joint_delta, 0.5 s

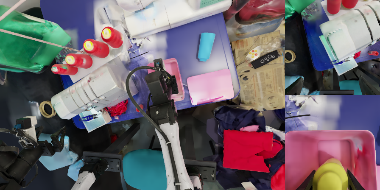R joints 16 110 82 -37 4 6, 445 -114 95, 44 6 -89, 16 -99 2, 50. L joints 12 76 98 -85 6 10, 271 271 309, 46 1 -89, 1 -100 0, 92. Camera 449 -199 839, -10 24 -97, -3 -97 -24

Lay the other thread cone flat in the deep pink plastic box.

R499682840142469488495
